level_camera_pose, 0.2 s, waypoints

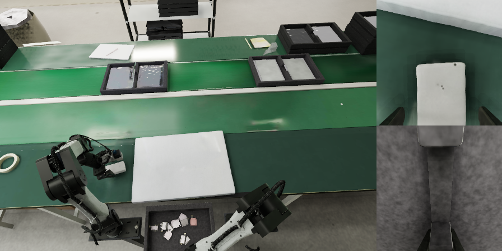R 2 926 14, -1 100 -1, -5 1 100, 18. L -392 933 400, 42 90 10, 30 -3 -95, 79. Camera 958, -2 82 57, 100 3 0
R501732254499600499495501600018 L402733350542590510530497405079

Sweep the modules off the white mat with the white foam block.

R503719254502600500496500600000 L402730350541591511530498405080
